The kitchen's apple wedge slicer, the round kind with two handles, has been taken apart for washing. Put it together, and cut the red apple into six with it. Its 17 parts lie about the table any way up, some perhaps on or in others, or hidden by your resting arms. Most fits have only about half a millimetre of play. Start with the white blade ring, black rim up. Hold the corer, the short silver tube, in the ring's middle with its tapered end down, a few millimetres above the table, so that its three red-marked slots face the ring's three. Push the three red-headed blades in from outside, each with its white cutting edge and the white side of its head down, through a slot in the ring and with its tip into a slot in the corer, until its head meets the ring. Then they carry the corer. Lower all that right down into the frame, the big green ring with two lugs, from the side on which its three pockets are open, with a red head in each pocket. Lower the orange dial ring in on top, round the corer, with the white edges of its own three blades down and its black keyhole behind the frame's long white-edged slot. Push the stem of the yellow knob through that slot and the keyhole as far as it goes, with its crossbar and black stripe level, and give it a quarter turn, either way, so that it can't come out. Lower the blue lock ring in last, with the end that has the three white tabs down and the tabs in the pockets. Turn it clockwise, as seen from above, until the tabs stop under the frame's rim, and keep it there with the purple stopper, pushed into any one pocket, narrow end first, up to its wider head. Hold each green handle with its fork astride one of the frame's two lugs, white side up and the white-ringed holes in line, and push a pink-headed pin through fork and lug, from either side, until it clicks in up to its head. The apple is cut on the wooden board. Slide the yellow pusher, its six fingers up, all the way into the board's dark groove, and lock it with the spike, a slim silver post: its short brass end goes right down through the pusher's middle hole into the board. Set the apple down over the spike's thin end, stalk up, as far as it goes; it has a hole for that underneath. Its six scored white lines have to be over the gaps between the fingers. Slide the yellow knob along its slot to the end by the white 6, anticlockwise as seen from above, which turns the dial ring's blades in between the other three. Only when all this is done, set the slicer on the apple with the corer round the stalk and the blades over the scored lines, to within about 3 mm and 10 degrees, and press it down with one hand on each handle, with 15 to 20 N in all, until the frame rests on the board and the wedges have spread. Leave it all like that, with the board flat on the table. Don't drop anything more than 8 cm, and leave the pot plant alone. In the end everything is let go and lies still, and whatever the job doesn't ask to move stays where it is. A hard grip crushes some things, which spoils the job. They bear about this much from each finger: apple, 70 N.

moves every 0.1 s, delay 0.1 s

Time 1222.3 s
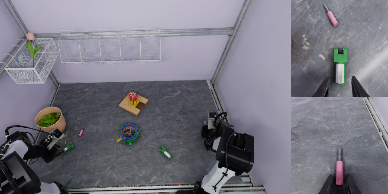C551 R589720374501558582600501498025 L387713335535585540578498438037

L503492505506500499500
L502493504505500499500
L501496502503500500500
hold
